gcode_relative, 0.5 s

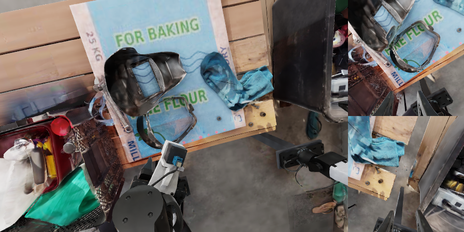R 276 -262 235, 25 11 -96, 36 -93 -1, 32. L 261 277 269, 27 -10 -96, -56 -83 -7, 34. Camera 432 235 623, -19 -6 -98, -23 -97 10

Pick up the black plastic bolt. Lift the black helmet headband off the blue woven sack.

T1 G91 G1 X-7.1 Y83.6 Z-69.4 A-4.4 B10.5 C20.5 S31.8
T2 G91 G1 X-14.9 Y-52.6 Z-58.4 A4.2 B10.4 C-27.9 S34.2
